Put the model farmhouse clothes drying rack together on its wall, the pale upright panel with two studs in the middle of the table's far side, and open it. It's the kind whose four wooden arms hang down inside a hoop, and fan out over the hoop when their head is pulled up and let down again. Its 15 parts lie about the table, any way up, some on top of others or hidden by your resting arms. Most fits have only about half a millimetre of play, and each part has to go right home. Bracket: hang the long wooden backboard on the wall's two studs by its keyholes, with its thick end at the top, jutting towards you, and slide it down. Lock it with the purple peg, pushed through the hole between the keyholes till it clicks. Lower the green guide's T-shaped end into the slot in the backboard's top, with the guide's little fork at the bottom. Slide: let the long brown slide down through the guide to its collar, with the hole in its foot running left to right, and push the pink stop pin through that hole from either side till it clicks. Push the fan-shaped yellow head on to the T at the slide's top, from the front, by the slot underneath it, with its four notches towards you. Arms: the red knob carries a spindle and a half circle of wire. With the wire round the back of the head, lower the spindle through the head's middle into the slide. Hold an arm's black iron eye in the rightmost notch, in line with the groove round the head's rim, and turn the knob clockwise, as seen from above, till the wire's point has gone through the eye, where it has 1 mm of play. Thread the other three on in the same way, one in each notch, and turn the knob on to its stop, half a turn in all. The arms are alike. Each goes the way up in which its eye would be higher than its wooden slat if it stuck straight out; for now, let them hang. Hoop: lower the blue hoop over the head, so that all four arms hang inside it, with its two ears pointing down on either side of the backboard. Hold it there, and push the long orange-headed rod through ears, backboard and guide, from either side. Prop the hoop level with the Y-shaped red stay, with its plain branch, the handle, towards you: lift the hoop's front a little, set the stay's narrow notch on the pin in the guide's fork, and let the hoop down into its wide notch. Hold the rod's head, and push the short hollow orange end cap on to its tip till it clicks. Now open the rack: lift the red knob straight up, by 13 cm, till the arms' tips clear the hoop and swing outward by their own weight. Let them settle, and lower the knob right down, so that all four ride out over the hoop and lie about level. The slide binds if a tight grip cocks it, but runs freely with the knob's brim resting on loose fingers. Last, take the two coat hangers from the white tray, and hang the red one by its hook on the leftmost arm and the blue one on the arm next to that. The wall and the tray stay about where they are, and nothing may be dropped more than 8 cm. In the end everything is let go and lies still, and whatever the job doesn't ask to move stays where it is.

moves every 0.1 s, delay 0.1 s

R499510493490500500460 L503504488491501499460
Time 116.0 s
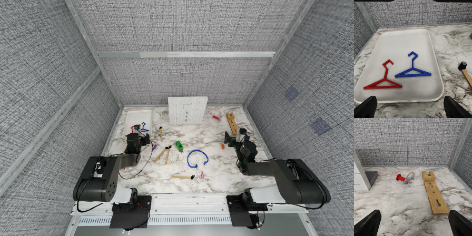C550 R592662362506517598600496495093 L434674365488544589599510509093

R498520486480499500460 L505509475481502499460
R497511482478499500460 L508494469479502498460
R496503481478498500476 L511479469480503498477
R494499478476498500486 L514470468481504497487
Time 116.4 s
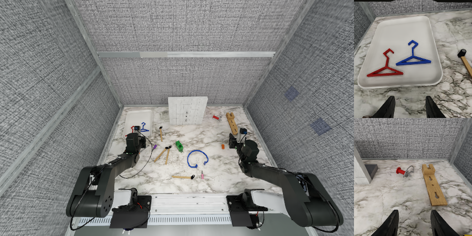C550 R592661359506528596600495495039 L434673359488556582599511507038

R492500475474497500500 L515471464478504497500
R491499470471497500500 L515473458475504496500
R491499466470497500500 L516472454473504496500
R490495461467497500500 L516468449472505496500
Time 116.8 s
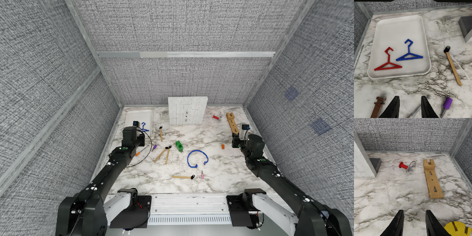C550 R590653354504543590600494498031 L438659352493567574600509502031

R490491457466497501500 L516464445472505496500
R490486453465497501500 L516460443471505496500
R490484449464497501500 L517458441471504496500
R490482447462496501500 L516458447474504497500
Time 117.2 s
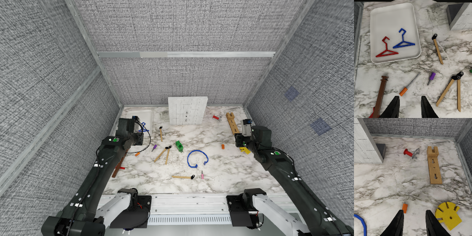C550 R587642345501566575600495504031 L444639340499582558600505495031

R490481445461496501500 L515462454476504497500
R490478450464497501500 L511473465482503498500
R489476455468497501500 L509480474487502498500
R491481466476498501500 L505492480490501499500
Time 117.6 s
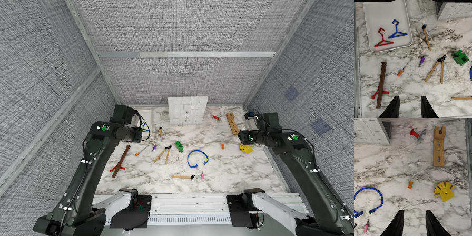C550 R583630336498584554600497509031 L448626333503589546599502490031

R494486474483498501500 L503497486493501499500
R497496479488499500500 L502499491495500499500
R498500484491500500500 L502499494
R498502489494500501500 L502497496
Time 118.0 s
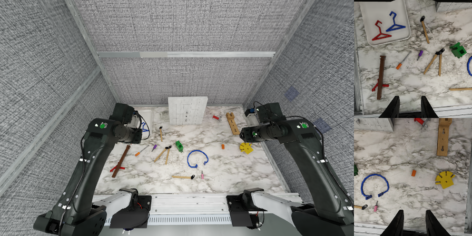C550 R582626332497590544599498511031 L448626330503591541599501490031

R498501492496500501500 L502497497
R498499494 L502497498
R498499495 L502498499
R498498496
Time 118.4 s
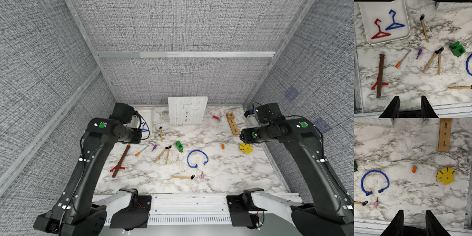C550 R582626330497591541599499511031 L448626329504591540599500490031

R498499498
hold
hold
hold
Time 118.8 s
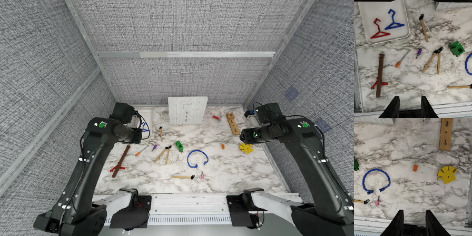C550 R581626330496591540599499511031 L449626329504592540599500490031

hold
hold
R505505527510499501540
R509511554520497501540
R518527571524498501525
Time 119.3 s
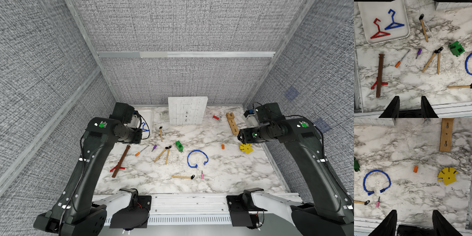C550 R582628334495590544599500511069 L449626329504592540599500490031

R525535577526499500505
R528535579527499500500
R529533582528499499500
R529532582529498499500
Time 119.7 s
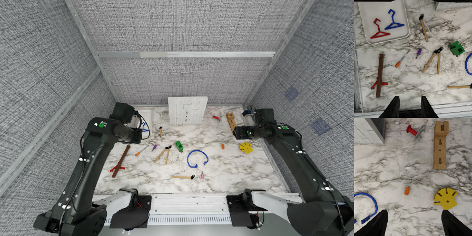C550 R590643350496583556600500507074 L449626329504592540599500490031

R529530581530498498500
R530529578530499498500
R530527577530499498500
R530527575530499498500
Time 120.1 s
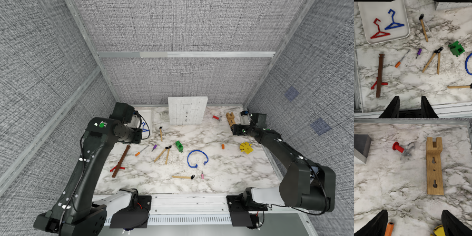C550 R599661371496572569600500506074 L449626329504592540599500490031

R531528572529500498500
R529531565526500498500
R528533558523500498500
R524522546519500498500
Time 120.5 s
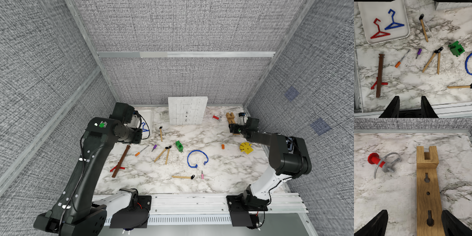C550 R608684390496561579600501504074 L449626329504592540599500490031

R520508538516501498500
R513490525514500498500
R509486516511500498500
R506490507507500499500
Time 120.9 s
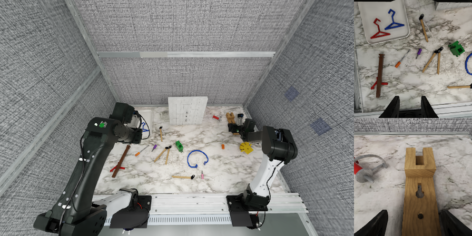C550 R612687399497553585600500504074 L449626329504592540599500490031

R506493505505501499500
R506495504504501499500
R506496503504501499500
R506497503503501499500
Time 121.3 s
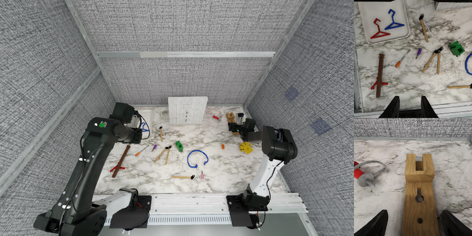C550 R612686399497551586600499504074 L449626329504592540599500490031

R504499501
hold
hold
hold
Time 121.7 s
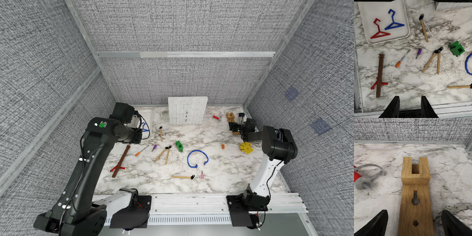C550 R613686400498549587600498503074 L449626329504592540599500490031

hold
R500502499
R500502499
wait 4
R500506507
R500511515499500501500
R500513522
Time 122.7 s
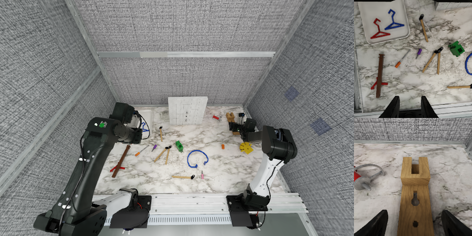C550 R614687401498549587600499503074 L449626329504592540599500490031

R499512523
R499507517
R497505513
R496504508
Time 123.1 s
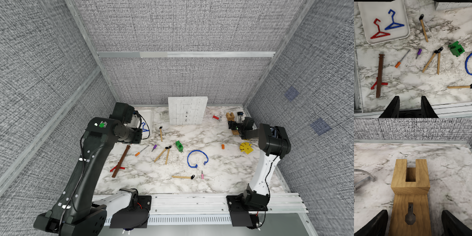C550 R615691408498548587600499503074 L449626329504592540599500490031

R496504507
R497504506
R497504506
R497503505
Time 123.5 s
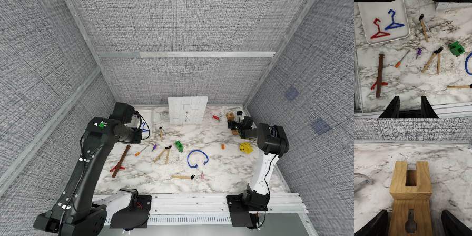C550 R615691410498548588600499504074 L449626329504592540599500490031

R497503504
R497502502
R497502502
R497501501
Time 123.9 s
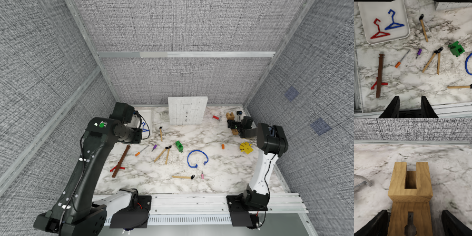C550 R615692410498548587600499504074 L449626329504592540599500490031

R497501501
R497501501
hold
hold
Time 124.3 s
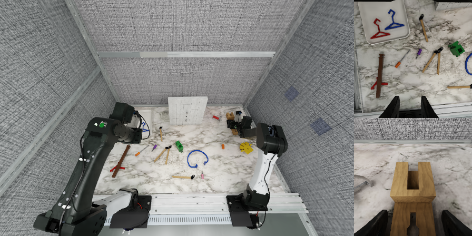C550 R614692411498549587600499503074 L449626329504592540599500490031

hold
hold
R500500500500500500460
R500500500500500500460
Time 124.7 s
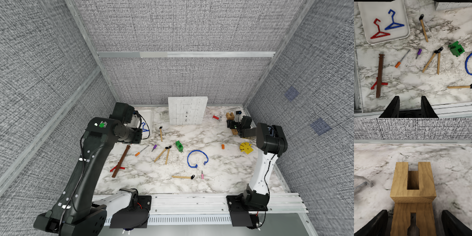C550 R614692411498549587600499503065 L449626329504592540599500490031

R500500500500500500460
R500500500500500500460
R500500500500500500460
R500500500500500500460
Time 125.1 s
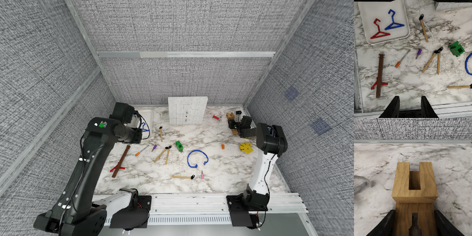C550 R614692411498549587600499503052 L449626329504592540599500490031

hold
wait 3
R499488499 L526498508499495483540
R498477497499501501490 L553496516497489465540
R490453496503500500490 L576493525495486453534
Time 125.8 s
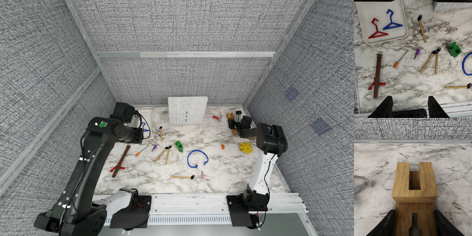C550 R614692411498550587600500503052 L454625331513591540599489493070

R482430494508499498490 L585491529493485447514
R468414488515494494490 L587489529492485446507
R458409481519491490490 L584489528492485446500
R451420470520487485490 L579492523490487450500
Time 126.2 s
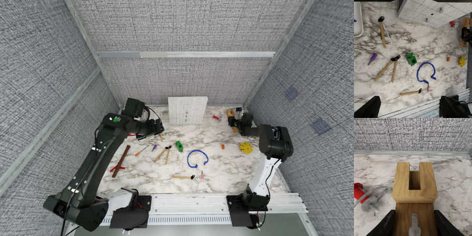C550 R607678408497547588600498505052 L476624338545580539586449506083

R449430464521484480490 L573492522490488453500
R448439458521482476490 L564489520492490458500
R449442456522482474490 L557490519493491461500
R448442454522481473490 L549491517494492467500
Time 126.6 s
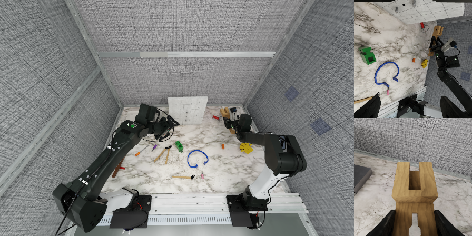C550 R589663395487538592596481522052 L497625342571560538556420521083

R449441454523481473490 L543494514495493471500
R449443453523481473490 L535498512496495478500
R450447453522482473490 L529502511497496484500
R451451452522482472490 L524504511498497490500
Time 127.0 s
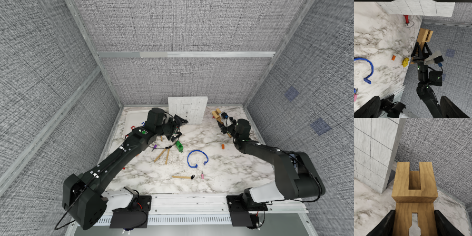C550 R570649380473527593581454537052 L510626345581544539534411530083

R452456452520484472490 L520506510499498494500
R453462454520487471490 L513508508500498497500
R453467457520489470490 L508508507
R450481461519491472490 L504506505
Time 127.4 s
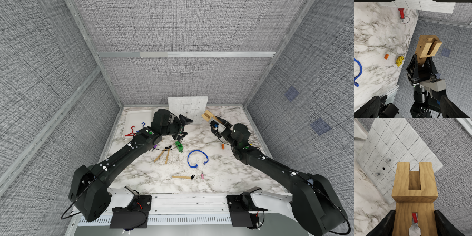C550 R550635365459517590557428540052 L516628347583539538528409531083

R449493465517493474490 L501505504
R459501473512495480490 L500506503
R471505481509497485490 L500507502
R490501493507501491490 L499508502
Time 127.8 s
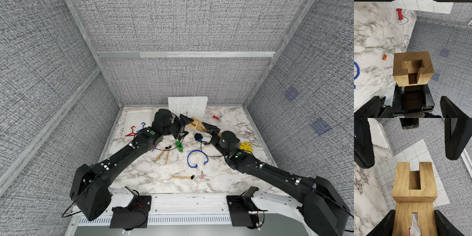C550 R530634352449516584532413536052 L517627348584538539527409531083

R501496499506503496490 L499508502
R506491501505503499490 L499507501
R505489500505502501490 L500505501
R504489499505501501490 L500502501
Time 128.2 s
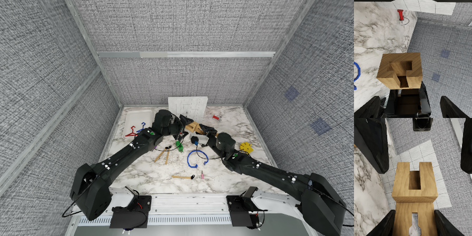C550 R528636352451518585526410535052 L517629348583539540527409531083

R503489499505501502490
R503489498504500502490
R502490498504500502490
R501491498503500502490
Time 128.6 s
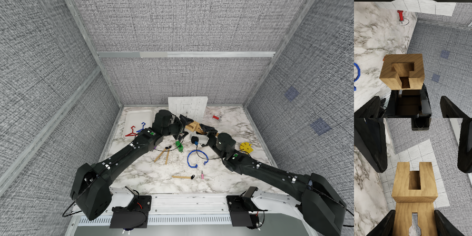C550 R529635352452517586526409533052 L517629348583538540527409531083

R501494499
R500499500
hold
hold
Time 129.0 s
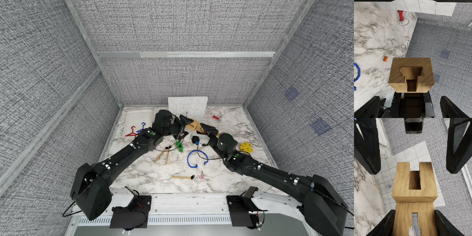C550 R529633352451514586528409531052 L517629348583538540527409531083

hold
hold
L505501502
L510502505
L515504508500501500500
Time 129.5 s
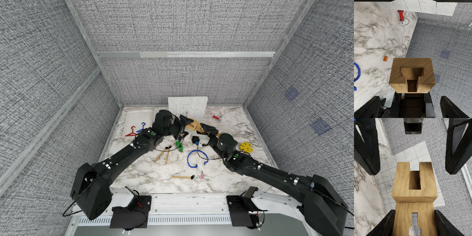C550 R529633352451514586528409531052 L518630348583539540528409532083

L518501510
L517494511503501498500
L516490509504500497500
L512488508503500497500
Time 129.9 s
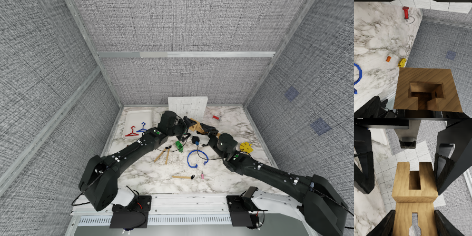C550 R529634352451515586528409531052 L522635350583542537530411533083

L509488507503500498500
L506486506503500498500
L504486505503500498500
L503485504503500498500
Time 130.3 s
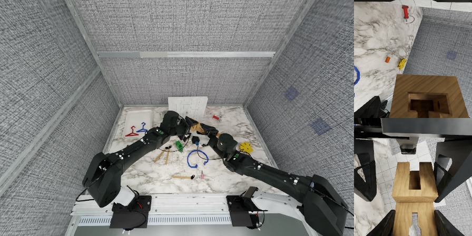C550 R529634352451515586528409531052 L524636351583542537530411533083

L503485504503500498500
L503485504503500498500
L503486504503500498500
L502489503503500498500
L501494501
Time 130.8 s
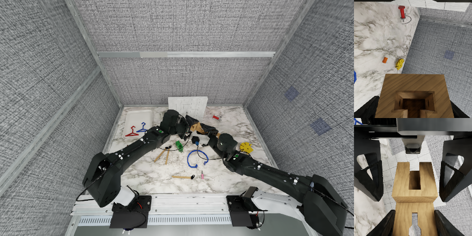C550 R529634352451515586527409531052 L525633351584540538528410532083

L500498500
hold
hold
L500499500500500500460
L500499500500500500460
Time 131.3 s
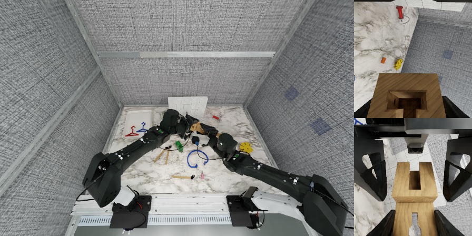C550 R529634352451515586527409531052 L525633352584539538528409531074

L500499500500500500460
L500499500500500500460
L500499500500500500460
L500499500500500500460
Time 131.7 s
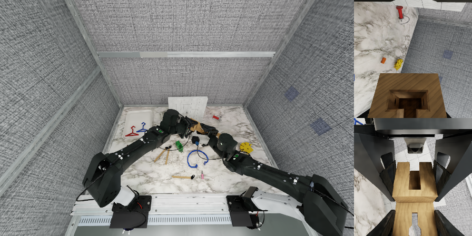C550 R529634352452515586528409531052 L525633352584539538528409531052

hold
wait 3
R500499500500500500514
R500499500500500500514
R500499500500500500513
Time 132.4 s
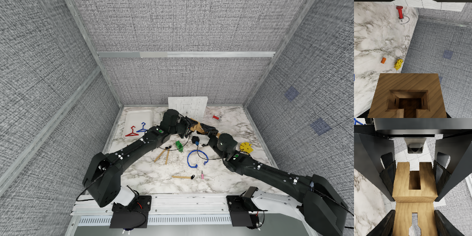C550 R529634352451514586528409531058 L525633352584539539528409531052

hold
R500502500
R501503500
R500503500
R501503499
R500503499
R501503500
R501503500
R500503499
R500502499
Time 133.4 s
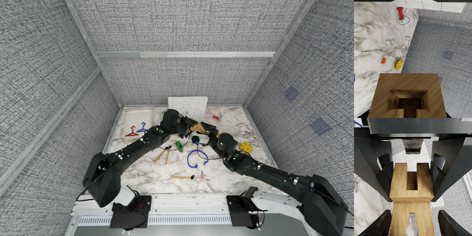C550 R529633352451514586528409530065 L525633352583539539528409531052

hold
hold
hold
hold
